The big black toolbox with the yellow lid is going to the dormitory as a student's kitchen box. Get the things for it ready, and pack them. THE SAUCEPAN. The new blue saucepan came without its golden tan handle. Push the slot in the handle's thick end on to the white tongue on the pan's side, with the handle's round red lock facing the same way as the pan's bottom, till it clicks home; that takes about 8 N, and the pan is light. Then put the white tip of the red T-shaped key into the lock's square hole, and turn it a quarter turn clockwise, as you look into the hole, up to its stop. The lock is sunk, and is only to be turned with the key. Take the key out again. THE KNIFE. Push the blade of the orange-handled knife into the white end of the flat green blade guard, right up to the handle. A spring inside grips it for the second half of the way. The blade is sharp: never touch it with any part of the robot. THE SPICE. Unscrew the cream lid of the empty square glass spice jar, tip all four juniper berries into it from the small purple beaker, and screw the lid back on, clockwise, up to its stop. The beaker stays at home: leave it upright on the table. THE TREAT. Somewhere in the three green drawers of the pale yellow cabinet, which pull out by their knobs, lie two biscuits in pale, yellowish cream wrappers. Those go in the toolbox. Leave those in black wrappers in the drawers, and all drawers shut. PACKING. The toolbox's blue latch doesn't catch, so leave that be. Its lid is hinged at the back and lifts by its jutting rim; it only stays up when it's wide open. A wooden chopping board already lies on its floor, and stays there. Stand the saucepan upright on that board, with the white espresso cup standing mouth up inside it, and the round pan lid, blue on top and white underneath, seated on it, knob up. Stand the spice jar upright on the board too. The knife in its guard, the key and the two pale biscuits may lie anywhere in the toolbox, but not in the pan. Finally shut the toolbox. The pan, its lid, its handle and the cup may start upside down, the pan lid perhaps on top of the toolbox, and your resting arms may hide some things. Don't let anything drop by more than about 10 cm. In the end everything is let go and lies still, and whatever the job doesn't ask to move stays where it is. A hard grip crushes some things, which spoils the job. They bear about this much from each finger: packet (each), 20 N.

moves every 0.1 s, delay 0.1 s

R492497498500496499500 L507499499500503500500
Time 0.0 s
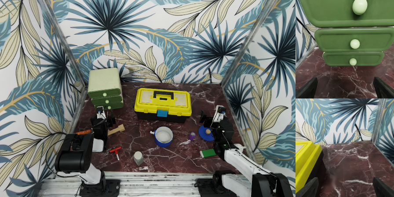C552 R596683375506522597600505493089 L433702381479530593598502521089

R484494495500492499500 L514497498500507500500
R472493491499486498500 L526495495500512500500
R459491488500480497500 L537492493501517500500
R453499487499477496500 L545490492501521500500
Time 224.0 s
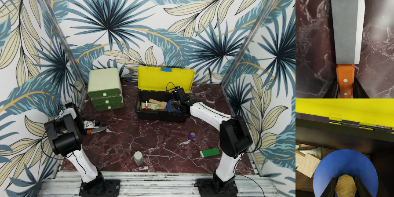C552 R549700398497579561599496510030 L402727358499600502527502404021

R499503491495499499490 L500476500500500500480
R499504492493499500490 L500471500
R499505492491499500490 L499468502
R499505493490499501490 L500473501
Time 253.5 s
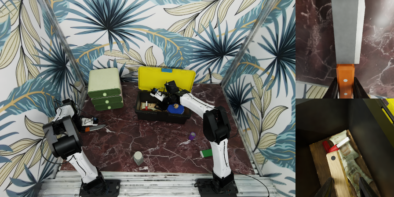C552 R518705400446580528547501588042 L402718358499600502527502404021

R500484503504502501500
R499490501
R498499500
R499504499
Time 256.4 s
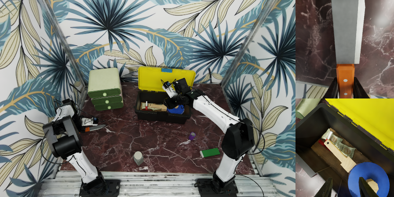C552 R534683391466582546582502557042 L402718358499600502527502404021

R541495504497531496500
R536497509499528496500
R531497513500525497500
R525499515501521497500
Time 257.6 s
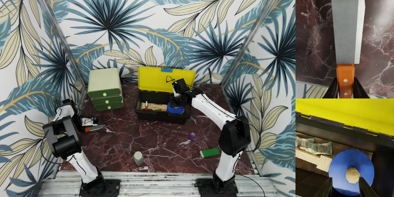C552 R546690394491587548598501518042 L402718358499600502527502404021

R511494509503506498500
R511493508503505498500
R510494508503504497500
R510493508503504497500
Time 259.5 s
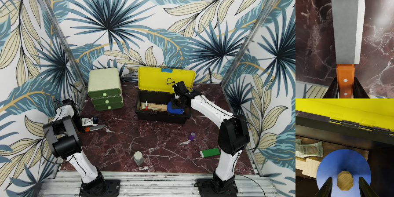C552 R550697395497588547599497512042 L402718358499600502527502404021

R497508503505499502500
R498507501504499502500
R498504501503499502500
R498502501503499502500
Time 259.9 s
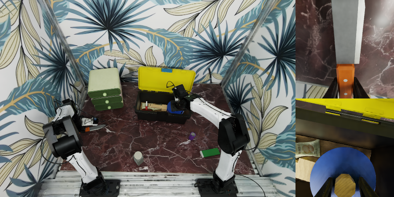C552 R550701395497588548599498512042 L402718358499600502527502404021

R499503500
R500502498
R500503497
R500503497
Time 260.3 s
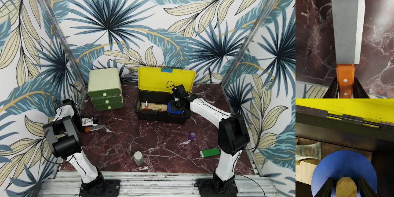C552 R549701396496587550599498512042 L402718358499600502527502404021

R501502496
R501503496
R501503496500499500460
R501503496499499500460
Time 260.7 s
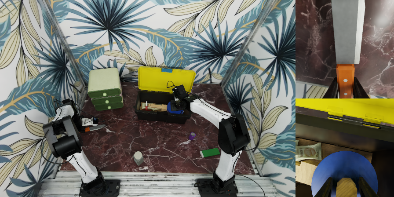C552 R549701396495586551599499512035 L402718358499600502527502404021

R501502496499500499472
R501502495498500499472
R501502495498499499472
R501501496
R501501496
R501500496
R501498496
R501498496
R501497496
R501497496
R501497496
R501497496
R501497495
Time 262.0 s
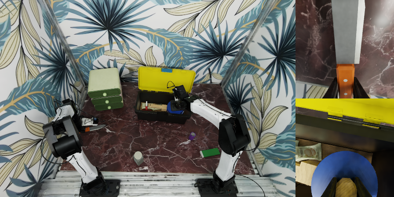C552 R549701396495586551599499512029 L402718358499600502527502404021

R502497494
R502498495498500500490
R501497497
R501497498
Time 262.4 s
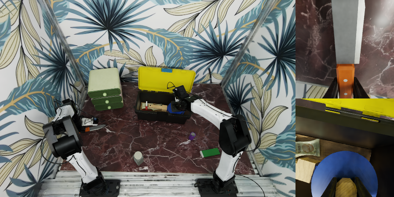C552 R550701394496587549599498512029 L402718358499600502527502404021

R501497498
R501497499
R501497499
R501497498
R501498499
R500499499
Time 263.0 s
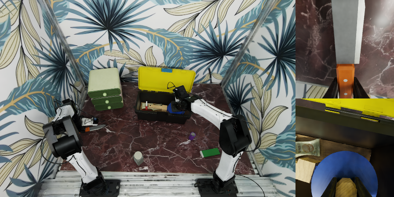C552 R550701394496587549599498512029 L402718358499600502527502404021

R500500499
R499501499
R500503499
R499504500
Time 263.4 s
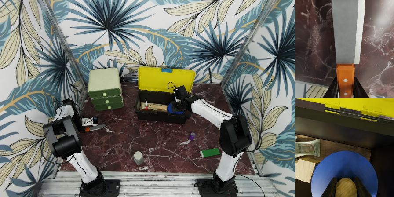C552 R550701394495587549599499512029 L402718358499600502527502404021

R499505500
R500506499
R500506499
R500506499
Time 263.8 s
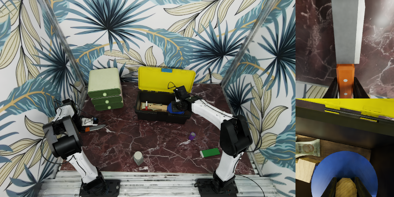C552 R550701394495587550599499512029 L402718358499600502527502404021

R500506499
R500506499
R500506499
R500506499
R500506499
R500506499
R500505499
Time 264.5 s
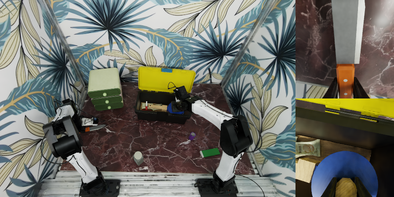C552 R550701394495586550599499512029 L402718358499600502527502404021

R500505499
R500505499
R500505499
R500504499
R500504499
R500504499
R500504500
R500504500
R500503500
R500501500
R500501500499500500518
R500501500499500500518
R500501500499500500517
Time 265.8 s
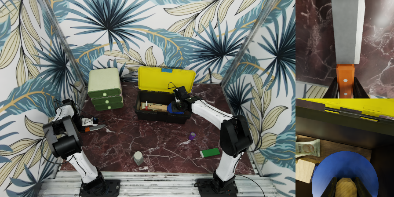C552 R551701394495587550599499512037 L402718358499600502527502404021

R499500501
R498499502
R498499502
R498492502
R498486502
R498471502
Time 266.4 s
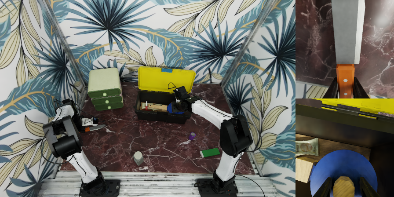C552 R551702393496587549599498512045 L402718358499600502527502404021

R498458504
R497450507504500501500
R495444512507500503500
R495454513508500503500
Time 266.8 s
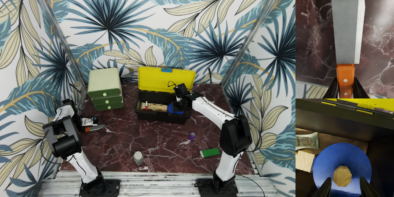C552 R552697390498591542599497512046 L402718358499600502527502404021

R496464512509500503500
R496472512509500503500
R495473514510500503500
R495473516511500504500
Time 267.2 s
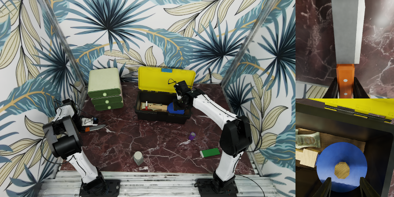C552 R552694390498592540599496512046 L402718358499600502527502404021

R494472517511500504500
R495472517511500504500
R495475515510500504500
R497481510507500503500
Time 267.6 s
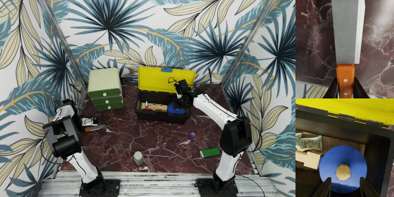C552 R551691392497590544599498512046 L402718358499600502527502404021

R499487504505500501500
R500491501
R501495500
R502499500
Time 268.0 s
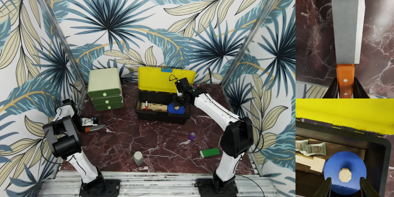C552 R550687394495587549599499512046 L402718358499600502527502404021

R502503499
R501504499
R501504499
R501504499
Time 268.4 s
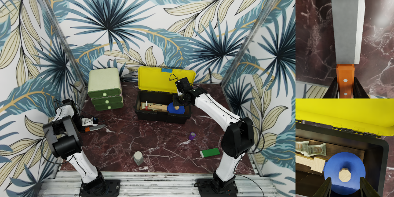C552 R551686394495587550599499512046 L402718358499600502527502404021

R501504499
R500504499
R500504499
R500504499
R500504499
R500504499
R501503499
R501503499
R498498494499497500500
R496492489500493500500
R491486484501486501500
R486479478502480503500
R478477480504475504500
R471480482505472505500
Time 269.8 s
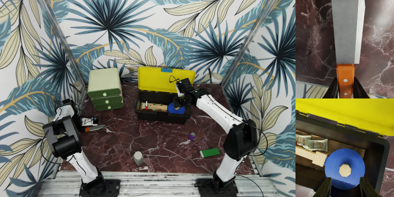C552 R550684391491587549597498522046 L402718358499600502527502404021

R465490488504470505500
R462498493504469505500
R458505500505469506500
R455512504506468506500
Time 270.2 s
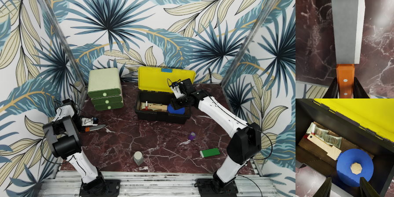C552 R543682387476585548589499546046 L402718358499600502527502404021

R453522510505470506500
R453530513504471505500
R460526512503476505500
R461523513504477505500
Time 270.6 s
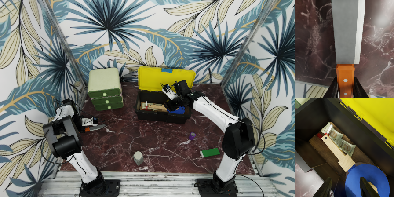C552 R533689390463583542574499567046 L402718358499600502527502404021

R461519516505477506500
R463513516505479507500
R465513515505477506500
R468512513504474506500
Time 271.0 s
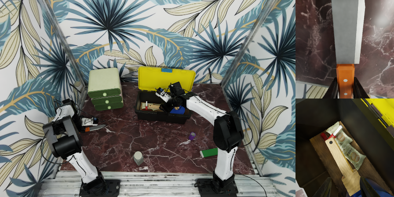C552 R526699394455582535560499580046 L402718358499600502527502404021

R472510510504472506500
R478511505502470505500
R485512498500471504500
R490512496499473504500
